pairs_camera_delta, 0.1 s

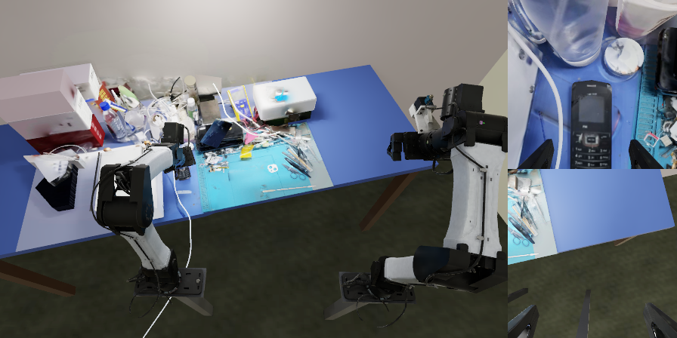R 403 -48 737, 1 8 100, 100 -1 -1, 95. L -272 -27 1036, -15 7 99, 94 -30 17, 66. Camera 910, -2 -54 -84

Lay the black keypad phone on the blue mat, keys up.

R: position x=+0 y=+0 z=+0 | L: position x=+1 y=+0 z=+2 rotation rx=-0.3 ry=+0.1 rz=+0.0 grip=-1
